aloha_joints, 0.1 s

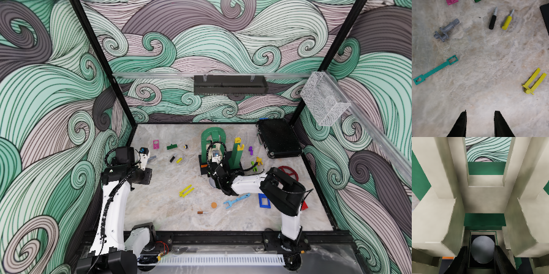R joints 52 112 56 23 38 22, 373 11 82, 90 14 -42, 16 -99 0, 30. L joints 11 59 59 -64 9 17, 235 324 189, 46 -6 -89, -14 -99 0, 31. Camera -126 57 887, 64 0 -76, 0 -100 0
[0.185, 1.033, 1.030, -1.115, 0.151, 0.301, 0.33, 0.916, 1.956, 0.971, 0.404, 0.669, 0.392, 0.32]

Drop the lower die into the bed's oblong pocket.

[0.185, 1.033, 1.030, -1.115, 0.151, 0.301, 0.34, 0.952, 1.876, 0.921, 0.359, 0.692, 0.424, 0.37]
